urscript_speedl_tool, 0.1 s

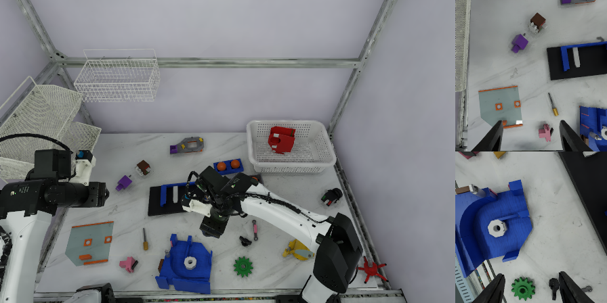R -44 735 322, -33 94 1, 32 10 94, 56. L -370 623 365, -1 86 51, 100 0 2, 58. Camera 891, 1 76 65, 100 -1 0

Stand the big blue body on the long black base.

speedl(in_tool([0.030, -0.106, 0.094, 0.14, -0.12, -0.34]), a=5) # right
rq_move(102) # right
speedl(in_tool([0.000, 0.000, 0.000, 0.00, 0.00, 0.00]), a=5) # left
rq_move(101) # left
